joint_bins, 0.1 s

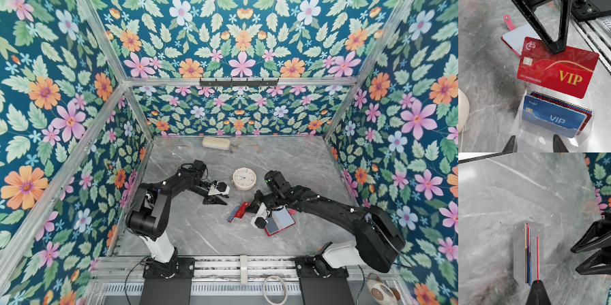R joints 38 82 47 -20 -41 -105, 196 -17 132, -7 78 -63, 44 59 68, 0. L joints -16 100 59 -44 59 86, 248 82 116, -21 -83 -52, -97 25 -2, 32. Camera -110 62 911, 62 0 -78, 0 -100 0

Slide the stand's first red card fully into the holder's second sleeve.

123 126 116 148 122 127 0 126 132 137 118 125 134 138
